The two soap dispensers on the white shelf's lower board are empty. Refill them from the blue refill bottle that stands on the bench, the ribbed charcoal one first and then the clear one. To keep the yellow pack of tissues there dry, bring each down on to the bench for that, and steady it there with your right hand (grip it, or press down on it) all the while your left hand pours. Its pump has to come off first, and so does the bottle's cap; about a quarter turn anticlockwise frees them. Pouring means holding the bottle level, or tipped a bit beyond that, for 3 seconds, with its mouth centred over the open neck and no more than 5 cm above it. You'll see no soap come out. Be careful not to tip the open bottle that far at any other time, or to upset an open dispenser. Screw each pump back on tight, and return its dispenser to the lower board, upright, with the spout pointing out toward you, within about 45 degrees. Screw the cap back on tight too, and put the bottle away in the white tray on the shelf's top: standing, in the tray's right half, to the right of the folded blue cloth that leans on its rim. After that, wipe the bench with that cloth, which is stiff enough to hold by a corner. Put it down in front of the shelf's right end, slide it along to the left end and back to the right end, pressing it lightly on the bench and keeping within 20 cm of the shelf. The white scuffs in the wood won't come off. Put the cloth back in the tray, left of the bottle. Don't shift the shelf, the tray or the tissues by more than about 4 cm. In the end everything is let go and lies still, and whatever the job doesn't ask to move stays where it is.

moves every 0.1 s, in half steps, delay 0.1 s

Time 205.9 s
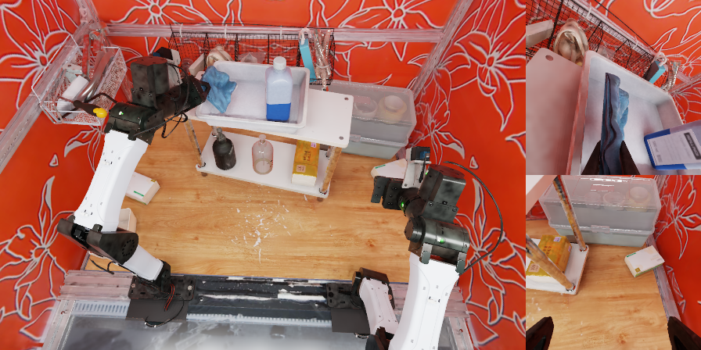C557 R585652344511557582599499487094 L466626400544537582579440485013

L502514506500500508490
L502514506498500506490
L502514506
L502512506
L502512506
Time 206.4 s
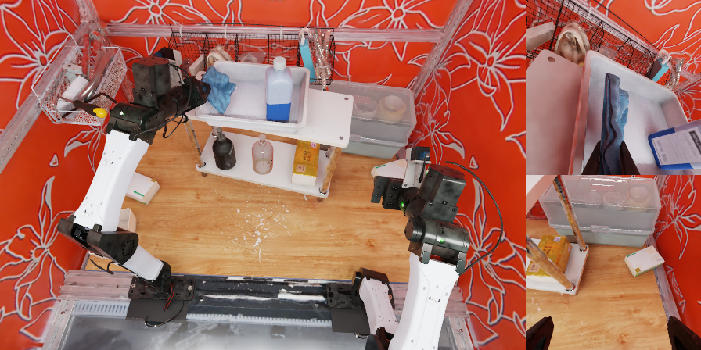C557 R585652344511557582599499487094 L466626400543538582581443484013

L502510504
L502504500
hold
L500500498500500500517
L500500500500500500517
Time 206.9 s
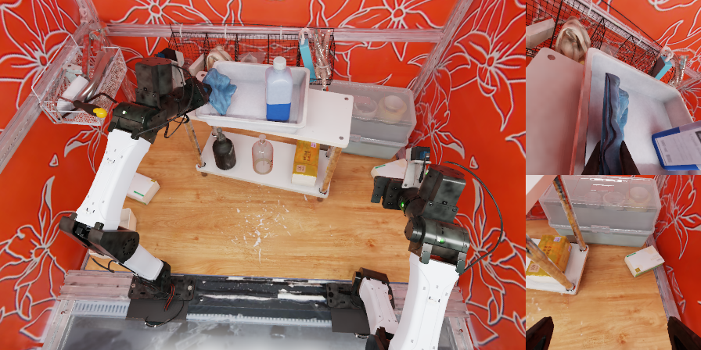C557 R585652344511557582599499487094 L466628401542539582582444484014

L500500500500500500515
hold
hold
hold
L495500488498500500500
L489502474496502502500
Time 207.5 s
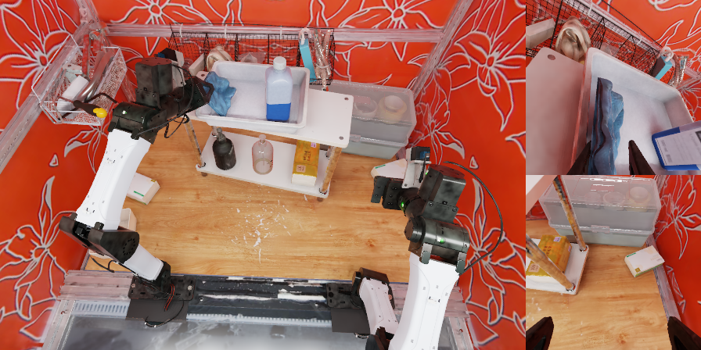C557 R585652344511557582599499487094 L466628401542539582582444484030

L480494455496502504500
L471480437498502506500
L458472420507502516505
L450472408511504526505
L439490395516504543513
